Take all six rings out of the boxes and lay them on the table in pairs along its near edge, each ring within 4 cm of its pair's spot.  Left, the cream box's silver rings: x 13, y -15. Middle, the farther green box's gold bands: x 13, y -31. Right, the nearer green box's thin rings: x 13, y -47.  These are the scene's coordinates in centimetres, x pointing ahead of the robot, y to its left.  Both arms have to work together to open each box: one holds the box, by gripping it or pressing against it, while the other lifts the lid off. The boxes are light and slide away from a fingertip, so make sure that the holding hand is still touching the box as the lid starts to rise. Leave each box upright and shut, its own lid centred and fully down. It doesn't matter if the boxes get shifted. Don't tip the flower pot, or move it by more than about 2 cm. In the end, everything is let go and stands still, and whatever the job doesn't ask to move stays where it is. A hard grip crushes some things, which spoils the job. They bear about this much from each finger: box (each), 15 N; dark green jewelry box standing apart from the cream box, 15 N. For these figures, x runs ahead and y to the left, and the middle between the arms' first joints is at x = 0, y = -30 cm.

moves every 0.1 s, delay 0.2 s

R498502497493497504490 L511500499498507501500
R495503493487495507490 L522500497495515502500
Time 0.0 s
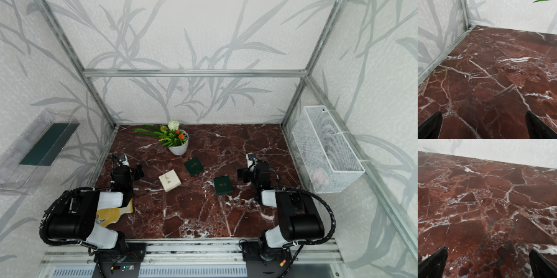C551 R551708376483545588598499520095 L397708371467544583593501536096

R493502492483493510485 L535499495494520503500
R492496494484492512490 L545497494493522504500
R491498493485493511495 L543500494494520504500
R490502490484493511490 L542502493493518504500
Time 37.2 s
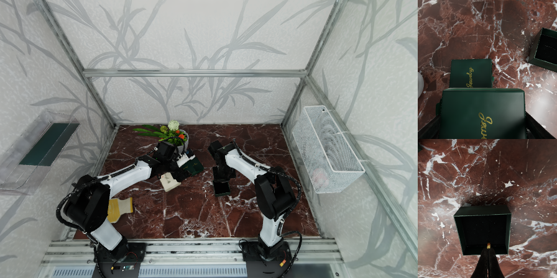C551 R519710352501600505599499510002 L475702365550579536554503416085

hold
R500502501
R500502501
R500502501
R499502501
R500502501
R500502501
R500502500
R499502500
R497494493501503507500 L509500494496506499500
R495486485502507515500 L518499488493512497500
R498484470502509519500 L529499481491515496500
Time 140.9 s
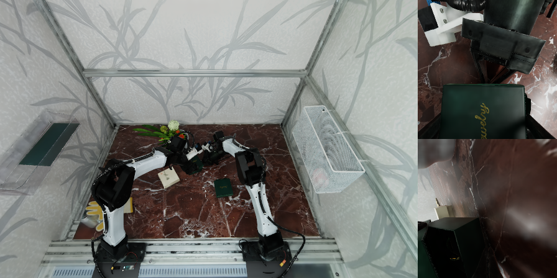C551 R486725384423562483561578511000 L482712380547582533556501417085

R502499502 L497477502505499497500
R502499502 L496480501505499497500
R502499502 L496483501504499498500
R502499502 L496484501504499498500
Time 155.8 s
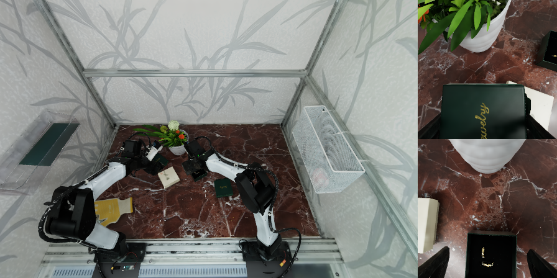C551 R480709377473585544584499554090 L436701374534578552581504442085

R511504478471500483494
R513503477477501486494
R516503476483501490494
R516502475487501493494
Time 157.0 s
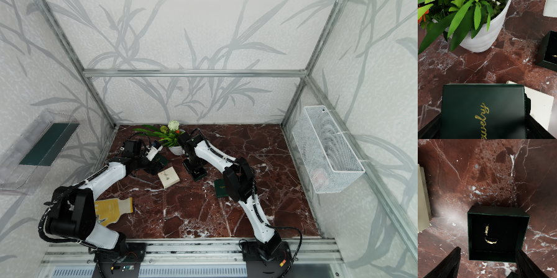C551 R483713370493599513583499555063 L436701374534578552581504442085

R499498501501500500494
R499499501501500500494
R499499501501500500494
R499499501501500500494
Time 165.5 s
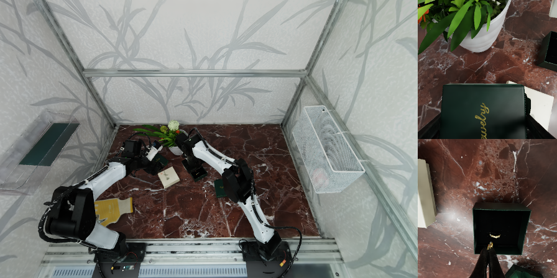C551 R483711366498599513582494556003 L436701374534578552581504442085

R501474473515487494500
R502480473514488493500
R504486468513489491500
R503488464513488491500
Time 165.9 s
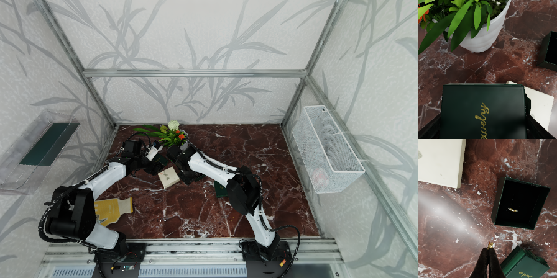C551 R481706352502597523571482568003 L436701374534578552581504442085

R503489464514488492500
R504490465514489493500
R504495467514490493500
R503499468514490493500
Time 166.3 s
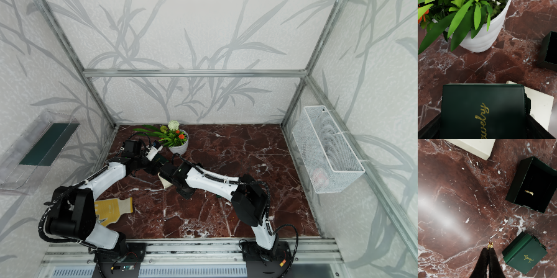C551 R482705338507594532558470576003 L436701374534578552581504442085

R503503468514491493500
R503507469514491494500
R502509470515491494500
R502510472515491495500
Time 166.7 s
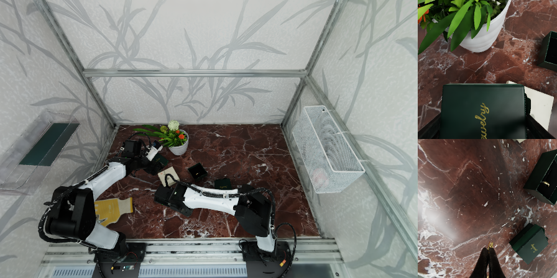C551 R483708324509590542543458580003 L436701374534578552581504442085

R501513478514493496500
R501515486512495497500
R501516493510497497500
R501514498509498497500
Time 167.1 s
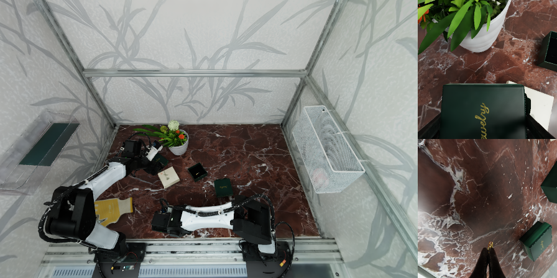C551 R483713312508585552531448580003 L436701374534578552581504442085

R502516500507499497500
R502515502506500498500
R503514503505500498500
R502513503504500498500
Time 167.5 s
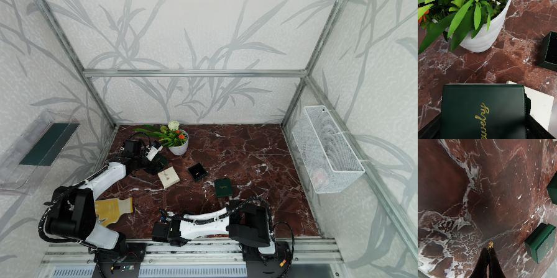C551 R483718310508583556528444578003 L436701374534578552581504442085

R502512503504500498500
R502509503504500498500
R503510503504500498500
R504510503504500498500
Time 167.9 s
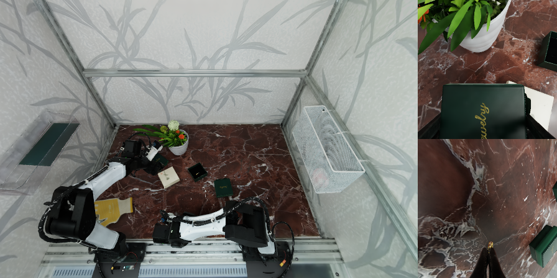C551 R483721310507582556528444578003 L436701374534578552581504442085

R504511503504500497500
R504508503504500497500
R503505503504500497500
R504503503504500497500
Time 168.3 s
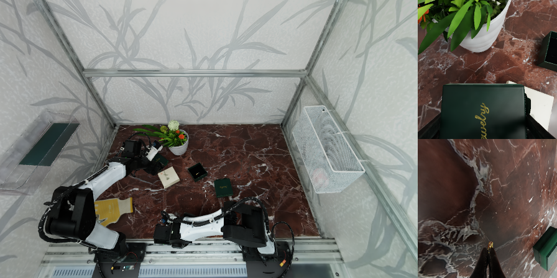C551 R483723310507582557528444578003 L436701374534578552581504442085

R504503503504500497500
R504503503504500497514
R504503503504500497514
R504502503503500497509
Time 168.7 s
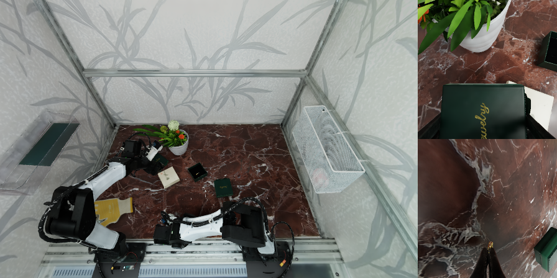C551 R483724310507582557528444578006 L436701374534578552581504442085

R503501502
R503500502
R502500501
R502500500
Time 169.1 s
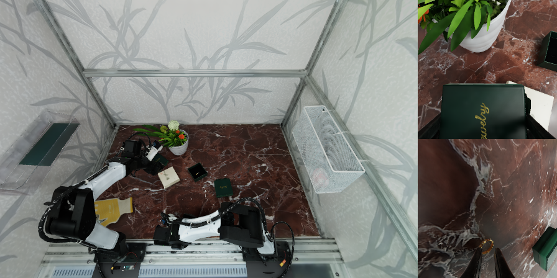C551 R483724310508580559527441576016 L436701374534578552581504442085

R502500500
hold
hold
hold
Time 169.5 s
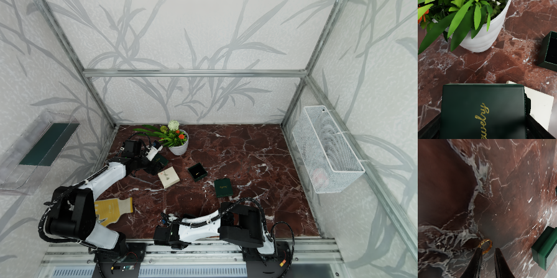C551 R483724310509580560527441576016 L436701374534578552581504442085

hold
hold
R499495496
R498489492
R496480485
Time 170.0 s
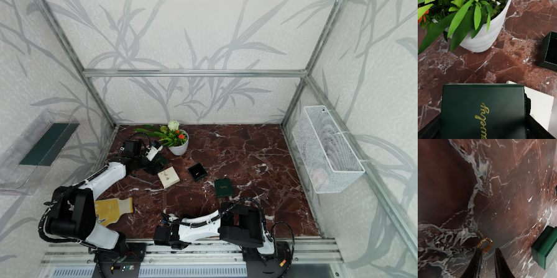C551 R484724310509580560526440576016 L436701374534578552581504442085

R492472481
R492465488500501503500
R496461497499501503500
R501467517495497502500
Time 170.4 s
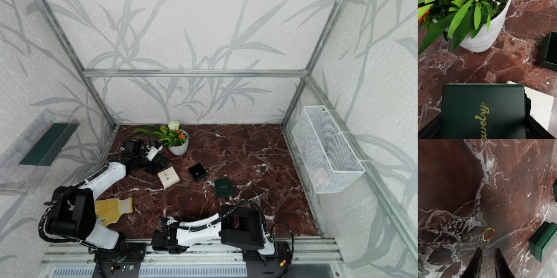C551 R483721306510579560524440576016 L436701374534578552581504442085

R502472531491491502500
R500480535489490502500
R499488537487486502500
R494495534486481501500
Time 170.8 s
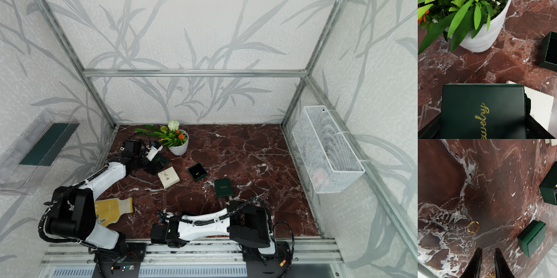C551 R484713312510581557523442578016 L436701374534578552581504442085

R493497531486480502500
R491495534486480503500
R490493536486479504500
R488492533487479505500
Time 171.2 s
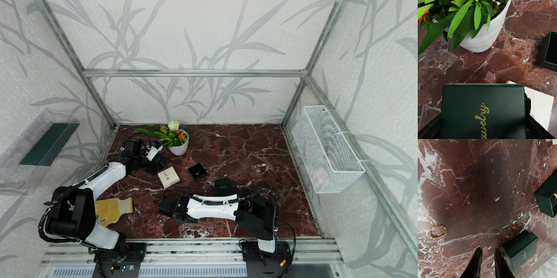C551 R487714324509588547513452587016 L436701374534578552581504442085

R484490537487479506500
R483491538487478506500
R484494536487479505500
R489498536486478503500
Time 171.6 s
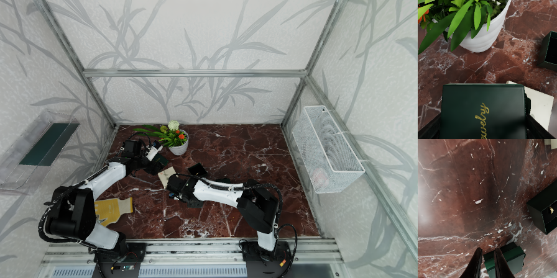C551 R489713336504593536501464593016 L436701374534578552581504442085

R491498535486477503500
R492498532486479503500
R494497530486480502500
R494497526487481502500
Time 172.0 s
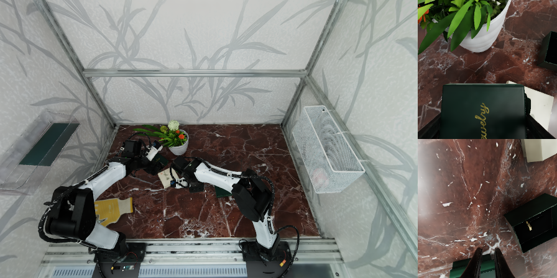C551 R487713349499597525487475596016 L436701374534578552581504442085

R494497522488482502500
R497497516489484502500
R497497508491487503500
R497496506491488503500
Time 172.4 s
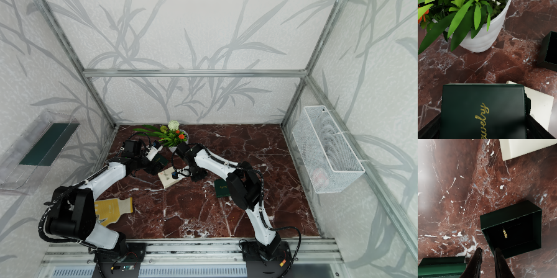C551 R487714360498599515474485595016 L436701374534578552581504442085

R496496505491489503500
R495496508492490503500
R497497506492491503500
R498498504492491503500
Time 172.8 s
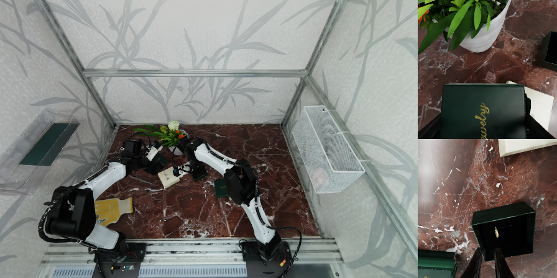C551 R487713364497600508466491594016 L436701374534578552581504442085

R498497504492491503500
R497497505492492503500
R497497503493493503500
R498497499495495503500
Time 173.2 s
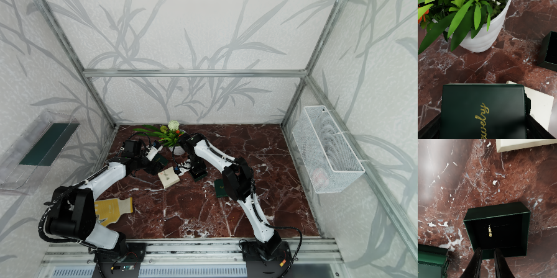C551 R487714366498600503460496592016 L436701374534578552581504442085

R499497495495496503500
R497497496496497504500
R496497497497497504500
R496497498498498504500
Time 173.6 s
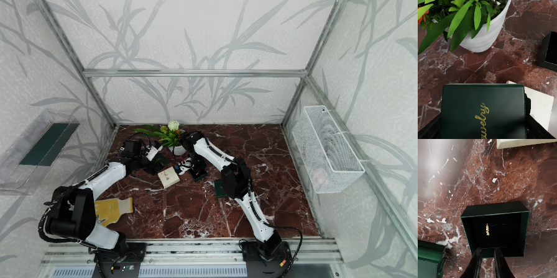C551 R488714367499600500457499590016 L436701374534578552581504442085

R496497499498498504500
R498497500499499503500
R498497501
R499497501
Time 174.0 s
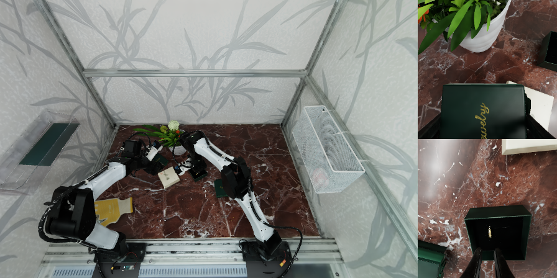C551 R487714366497600497456501590016 L436701374534578552581504442085

R499497501
R499498501
hold
hold
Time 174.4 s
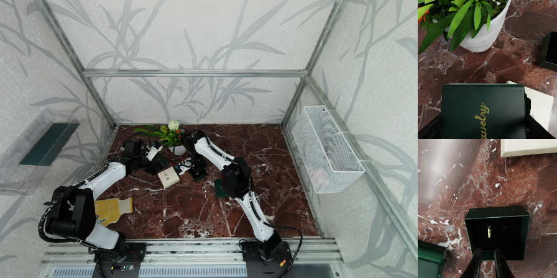C551 R487713366495600497455501589016 L436701374534578552581504442085

hold
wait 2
R501511500500493499500
R502521500500486500500
R502529500500486500500
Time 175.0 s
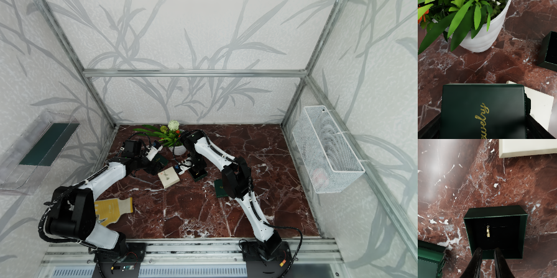C551 R486713367495600497455500589016 L436701374534578552581504442085

R501531500500490500500
R498523504502494501500
R497518505503497502500
R498514504
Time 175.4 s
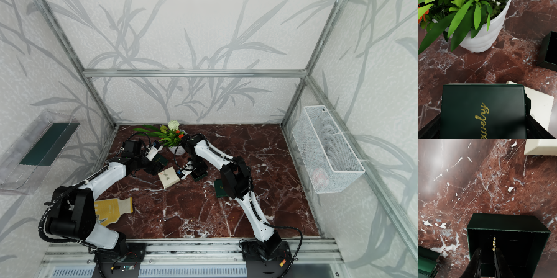C551 R488720365497600495446502584016 L436701374534578552581504442085

R499510502
R499505503
R500505501
R500505500
